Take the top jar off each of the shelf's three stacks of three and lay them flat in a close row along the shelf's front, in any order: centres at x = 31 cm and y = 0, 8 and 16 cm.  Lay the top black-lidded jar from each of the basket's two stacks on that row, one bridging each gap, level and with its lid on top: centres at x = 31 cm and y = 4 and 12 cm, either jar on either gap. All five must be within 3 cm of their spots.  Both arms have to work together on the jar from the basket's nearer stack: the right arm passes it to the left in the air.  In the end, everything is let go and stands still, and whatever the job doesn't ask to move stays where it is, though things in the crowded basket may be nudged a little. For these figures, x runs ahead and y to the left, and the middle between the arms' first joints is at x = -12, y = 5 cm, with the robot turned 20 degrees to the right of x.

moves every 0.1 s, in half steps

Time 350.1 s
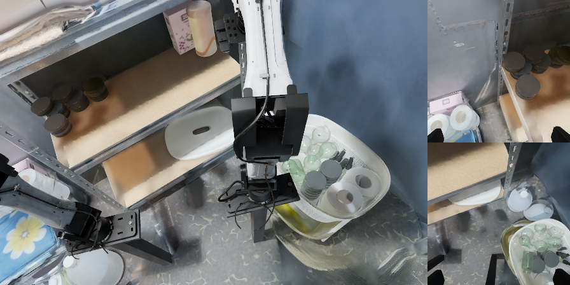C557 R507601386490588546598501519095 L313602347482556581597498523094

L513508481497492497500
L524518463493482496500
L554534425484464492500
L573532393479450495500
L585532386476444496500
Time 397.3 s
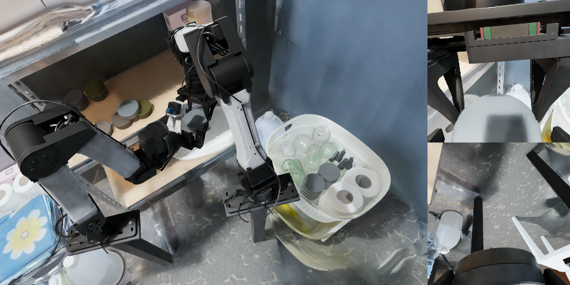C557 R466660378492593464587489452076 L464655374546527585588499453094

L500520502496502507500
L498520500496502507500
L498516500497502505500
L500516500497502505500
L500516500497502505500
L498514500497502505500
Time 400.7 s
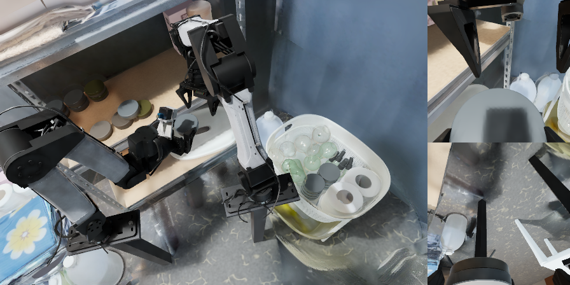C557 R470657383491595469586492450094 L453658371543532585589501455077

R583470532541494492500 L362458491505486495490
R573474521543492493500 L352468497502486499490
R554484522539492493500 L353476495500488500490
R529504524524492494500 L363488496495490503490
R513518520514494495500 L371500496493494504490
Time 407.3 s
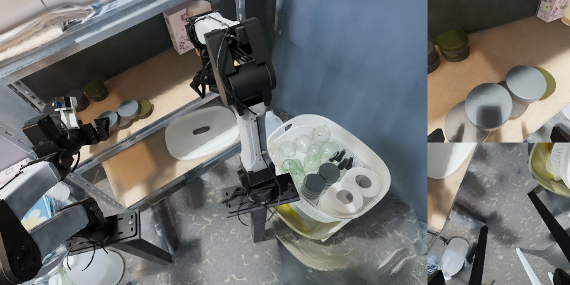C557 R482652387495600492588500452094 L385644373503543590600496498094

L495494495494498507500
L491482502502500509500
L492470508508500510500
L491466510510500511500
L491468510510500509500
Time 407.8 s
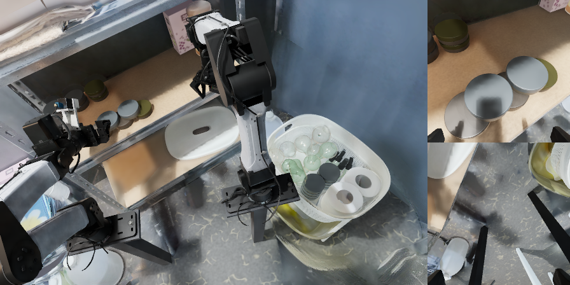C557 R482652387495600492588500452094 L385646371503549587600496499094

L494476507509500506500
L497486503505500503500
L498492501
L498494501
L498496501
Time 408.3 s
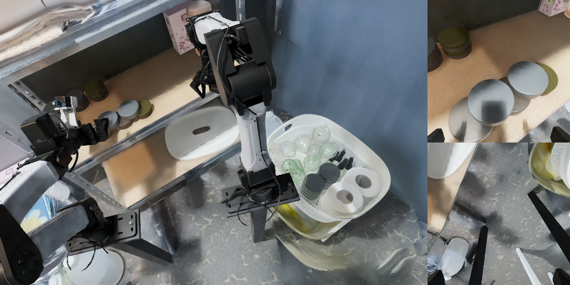C557 R482652387495600492588500452094 L385643372502546589600499498094

hold
hold
hold
hold
hold
hold
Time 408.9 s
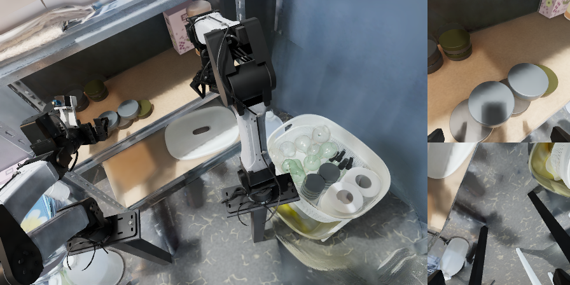C557 R482652387495600492588500452094 L385643372502546589600499498094

hold
hold
hold
hold
hold
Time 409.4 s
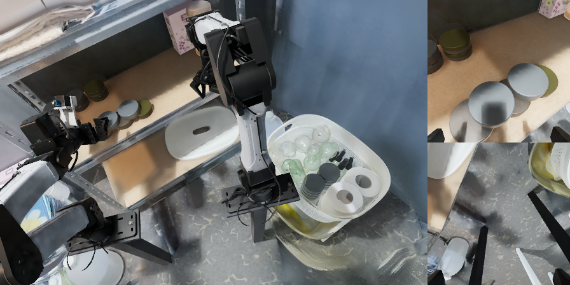C557 R482652387495600492588500452094 L385643372502546589600499498094

hold
hold
hold
hold
hold
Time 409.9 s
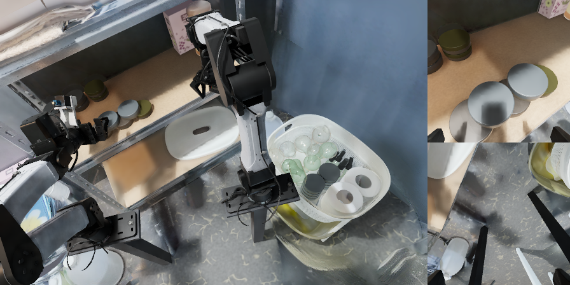C557 R482652387495600492588500452094 L385643372502546589600499498094

done
